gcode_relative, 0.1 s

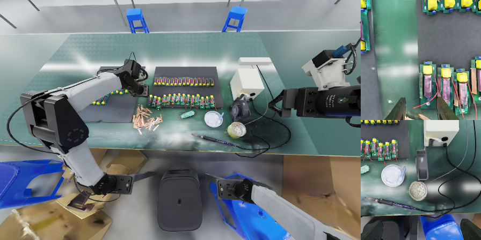R 271 -356 323, 48 -2 -88, -1 -100 1, 92. L 502 210 79, 40 -3 -92, -6 -100 0, 39. Camera 94 -43 591, 41 4 -91, 3 -100 -3

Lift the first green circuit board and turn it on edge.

T2 G91 G1 X0.4 Y0.3 Z0.0 A0.0 B0.0 C0.0 S37.9
